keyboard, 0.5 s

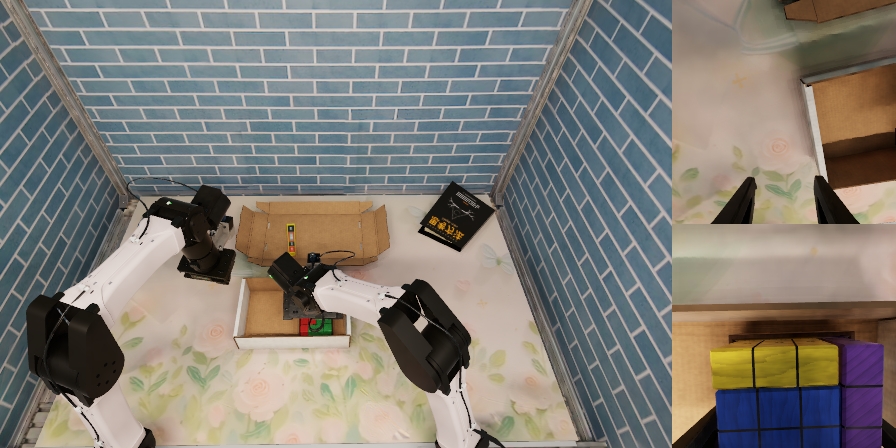R -48 858 451, 0 93 37, 100 0 1, 89. L -258 744 462, 1 99 13, 98 2 -19, 42. Camera 895, 0 77 64, 100 0 0

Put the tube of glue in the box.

R> d10 r84 s9 k1 q1 x1 L> d84 f14 w80 i6 q8 l1 z6
